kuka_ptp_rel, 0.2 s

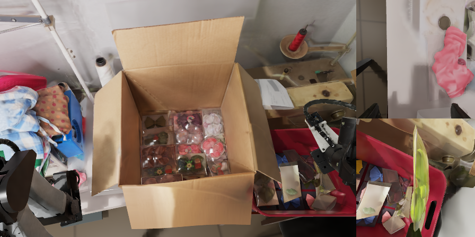R joints -6 69 43 -29 12 -37, 302 -380 314, 53 -27 -80, 31 -82 49, 0. L joints 11 115 13 28 -20 -91, 186 405 81, 18 38 -91, 94 21 28, 75. Camera 57 29 965, 46 1 -89, 0 -100 -1

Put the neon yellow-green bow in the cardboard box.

R: PTP_REL {A1 8.61, A2 -0.78, A3 6.39, A4 -4.68, A5 2.09, A6 0.80}
L: GRIP(76.0)
